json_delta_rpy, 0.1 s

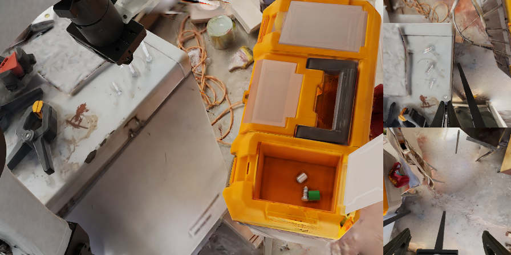R 276 -355 314, 47 -1 -88, -1 -100 0, 93. L 323 371 114, 14 0 -99, -24 -97 -4, 5. Camera 5 13 713, 35 31 -88, 40 -90 -16

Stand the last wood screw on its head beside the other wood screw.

{"left": {"position": {"x": 2.9, "y": 15.0, "z": -2.3}, "rotation": {"roll": 0.3, "pitch": -0.2, "yaw": 0.7}, "grip": 0.00}}
